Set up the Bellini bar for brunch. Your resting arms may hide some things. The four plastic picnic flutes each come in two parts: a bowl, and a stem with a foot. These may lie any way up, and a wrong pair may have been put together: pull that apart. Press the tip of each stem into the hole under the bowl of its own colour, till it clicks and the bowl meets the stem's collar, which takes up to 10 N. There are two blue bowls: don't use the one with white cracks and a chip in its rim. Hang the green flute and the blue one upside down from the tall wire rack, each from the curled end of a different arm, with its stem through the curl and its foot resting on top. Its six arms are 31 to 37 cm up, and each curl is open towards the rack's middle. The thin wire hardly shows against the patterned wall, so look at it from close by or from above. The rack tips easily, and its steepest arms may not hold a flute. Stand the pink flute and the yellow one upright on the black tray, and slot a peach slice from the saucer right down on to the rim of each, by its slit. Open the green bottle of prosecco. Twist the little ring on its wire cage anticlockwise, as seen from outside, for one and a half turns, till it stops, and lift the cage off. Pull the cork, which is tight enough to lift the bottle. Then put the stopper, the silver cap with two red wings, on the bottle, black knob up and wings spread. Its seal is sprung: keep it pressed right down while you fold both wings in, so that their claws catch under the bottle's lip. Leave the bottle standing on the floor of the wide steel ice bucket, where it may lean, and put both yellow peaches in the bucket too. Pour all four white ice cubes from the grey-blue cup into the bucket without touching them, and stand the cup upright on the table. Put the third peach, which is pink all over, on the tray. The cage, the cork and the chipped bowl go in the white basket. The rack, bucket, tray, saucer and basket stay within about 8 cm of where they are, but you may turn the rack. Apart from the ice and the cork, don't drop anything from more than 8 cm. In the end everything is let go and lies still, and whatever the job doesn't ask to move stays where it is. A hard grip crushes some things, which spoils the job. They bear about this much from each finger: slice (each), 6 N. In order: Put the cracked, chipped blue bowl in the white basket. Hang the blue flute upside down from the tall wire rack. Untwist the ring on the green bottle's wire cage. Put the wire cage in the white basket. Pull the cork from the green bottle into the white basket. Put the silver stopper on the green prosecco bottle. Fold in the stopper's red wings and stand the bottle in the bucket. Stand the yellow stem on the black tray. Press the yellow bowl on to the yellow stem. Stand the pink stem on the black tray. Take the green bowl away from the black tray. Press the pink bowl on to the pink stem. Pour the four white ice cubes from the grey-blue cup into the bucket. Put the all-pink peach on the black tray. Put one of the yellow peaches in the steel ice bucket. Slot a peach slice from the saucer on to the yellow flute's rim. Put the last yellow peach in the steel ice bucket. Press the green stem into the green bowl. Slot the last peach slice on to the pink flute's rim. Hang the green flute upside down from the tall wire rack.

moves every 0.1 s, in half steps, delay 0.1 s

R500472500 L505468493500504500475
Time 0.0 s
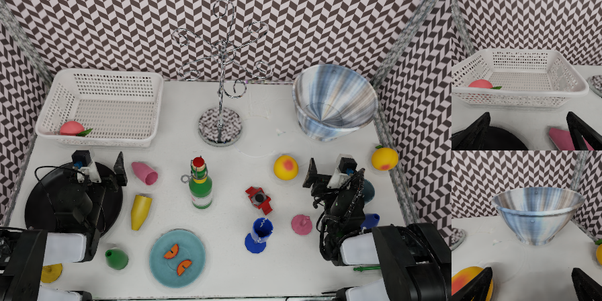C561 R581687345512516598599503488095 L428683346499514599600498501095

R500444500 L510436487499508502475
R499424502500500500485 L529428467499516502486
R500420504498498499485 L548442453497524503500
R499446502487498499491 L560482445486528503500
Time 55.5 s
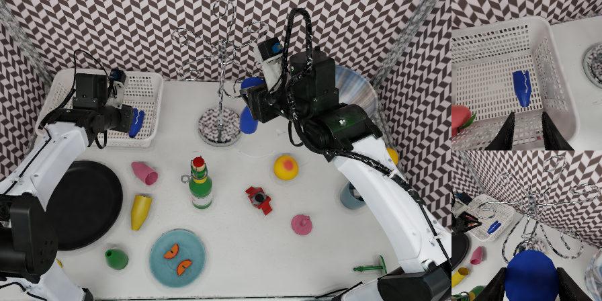C561 R522629360454549574586502551059 L441676372514573567597504476034

R500496500 L540458441548542505500
L544454440550544505500
L547452439550544504500
L548452437550544504500
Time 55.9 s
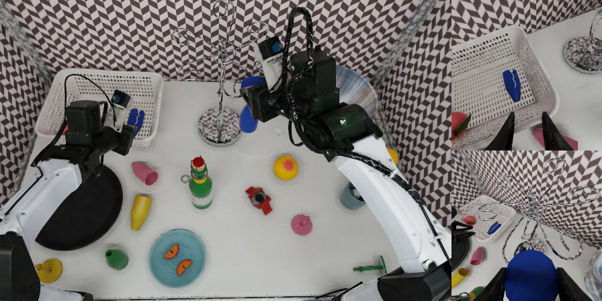C561 R522629360454549574586502551059 L446674360526560576590512459034

L547454435550544505500
L548458431550544505500
L549460429550544505500
L548460427548544505500
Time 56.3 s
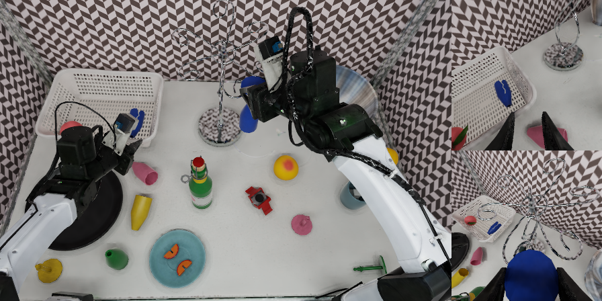C561 R522629360454549574586502551059 L452672349541544580580524446034

L548462427548544505500
L549462425548544505500
L547464422548544505500
L548466420546544504500
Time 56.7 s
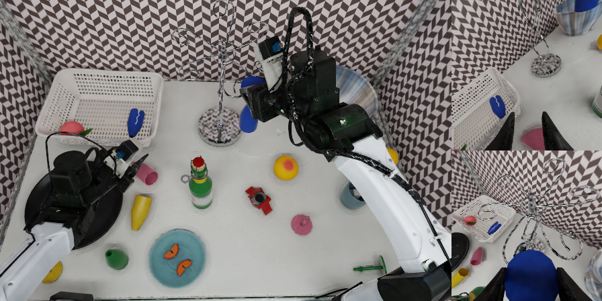C561 R522629360454549574586502551059 L458668339556528578568538437034

L547466418546544504500
L548468416545544506500
L534476438533532505500
L531478441531530504500
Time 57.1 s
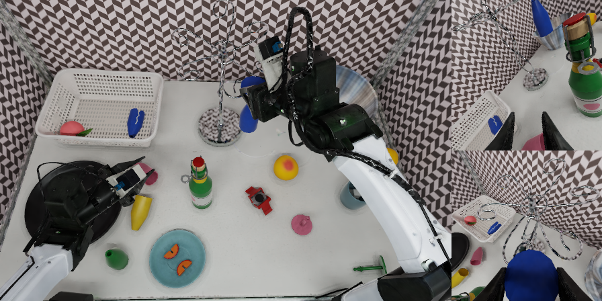C561 R522629360454549574586502551059 L464664328570514570554553435034

L527484446527528503500
L526492444524528504500
L520494456518520503500
L518494462516518502500
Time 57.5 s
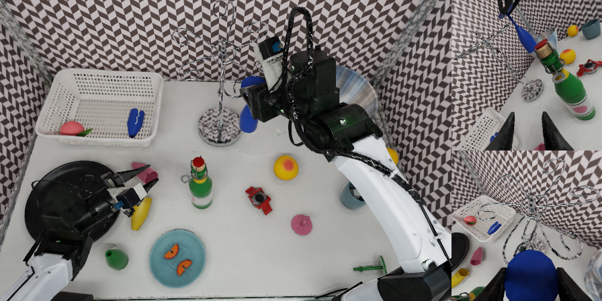C561 R522629360454549574586502551059 L467662322578507562546562436034

L515496463514516504500
L515502465510514502500
L512502466508514501500
L510504470508512501500
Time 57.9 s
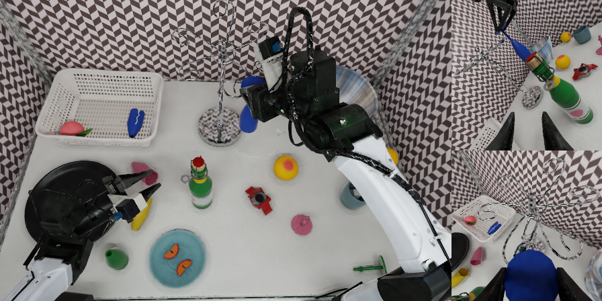C561 R522629360454549574586502551059 L470660318582503557541567438034

L510506472507512503500
L510506472507510503500
L508506475506510502500
L506508481502506501500
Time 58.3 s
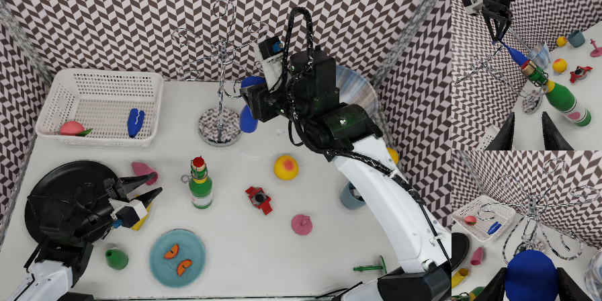C561 R522629360454549574586502551059 L471659315585501553537570440034

L504510486
L500512489
L499514491
L499514491
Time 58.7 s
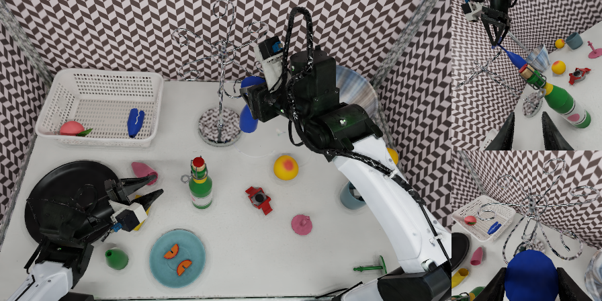C561 R522629360454549574586502551059 L471659314585500552537571440034

L499514491
L499514491
L499514491
L499514493
L499514493
L499514493
L499514493
L499514493
L499512493
L500508496
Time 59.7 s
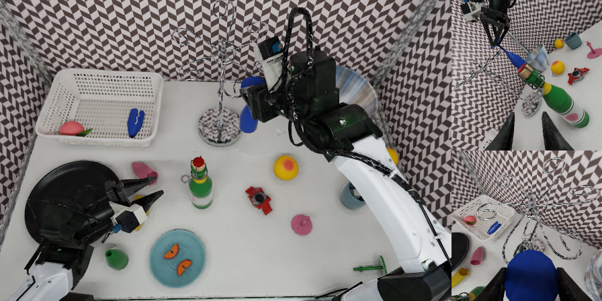C561 R522629360454549574586502551059 L471660314585500552536571440034

L499508497
L499508497
L499508497
L499508497
L499508497
L499508497
L499508497
L500508500
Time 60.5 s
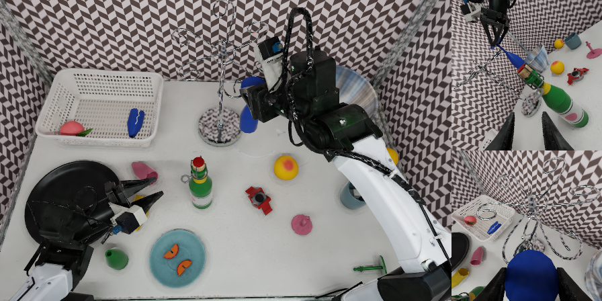C561 R522629360454549574586502551059 L471660313585501552536571440034

L500506500
hold
L500504500
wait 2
R504494512
R506488526
R505486539
R502486548
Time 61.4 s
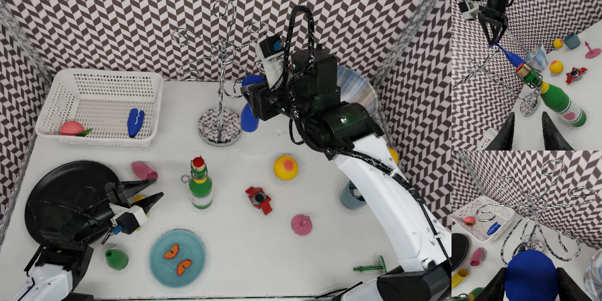C561 R523627363455547576586502551059 L471660313585501552536570439034

R492500544
R487508542494496498490
R480512537494496498490
R475510535494498498490
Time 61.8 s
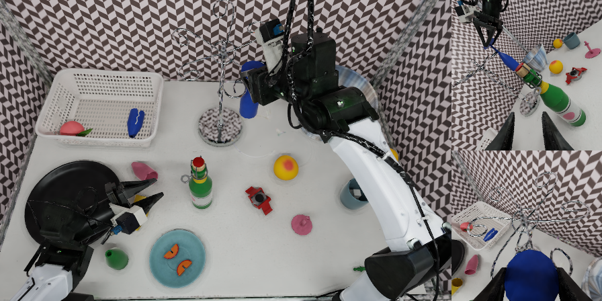C561 R522625370454547576586502551059 L471661313585501552536570439034

R475510529
R473508523
R473510517
R469510513
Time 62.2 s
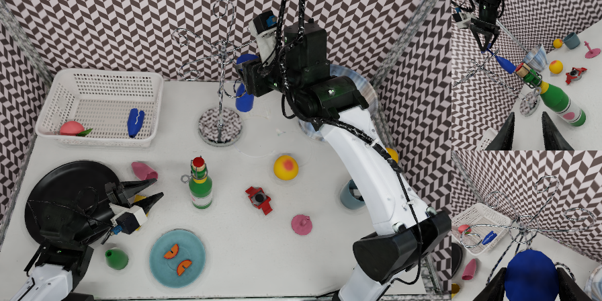C561 R519625375454547576586502551059 L471661313585501552536570439034

R465512505
R467512501
R469512496
R471512492
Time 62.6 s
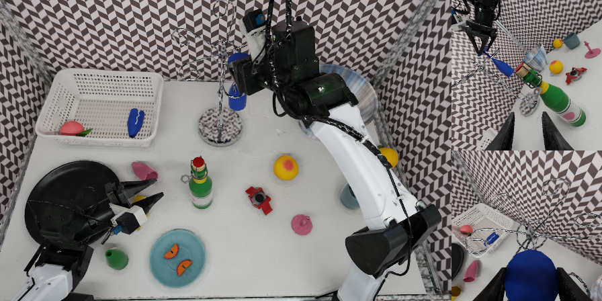C561 R514625374453547575585501552059 L471661313585501552536570439034

R475512487497498497490
R477514482500492494490
R483516478501490492490
R487514473504486491490
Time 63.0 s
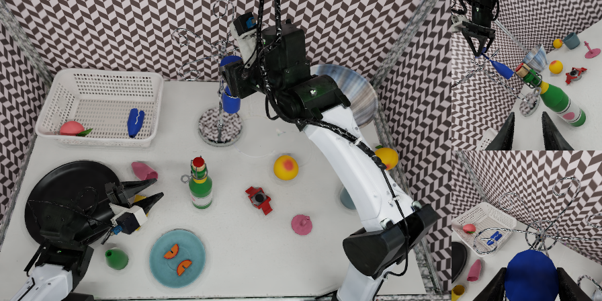C561 R511629372453549573584500554059 L471661313585501552536570439034

R492496466508484490490
R494478463514482493490
R497470460516482494490
R497474460516480494490
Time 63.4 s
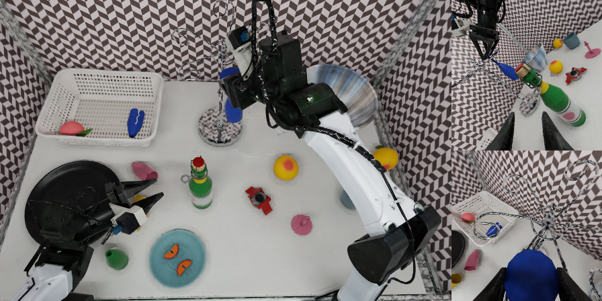C561 R511631369451551571580494559059 L471661313585501552536570439034

R500482463514480493490
R504486469512480492490
R502494479511484494490
R499500487509486495490
